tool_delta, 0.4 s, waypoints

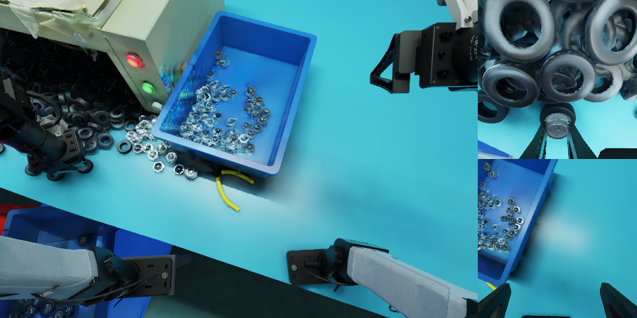R 256 247 229, -4 88 46, 100 2 6, 92. L -387 526 184, 0 100 -1, 88 0 47, 22. Camera 554, 3 93 36, 100 -3 0

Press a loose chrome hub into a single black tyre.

R500500500 L500500501500499500513
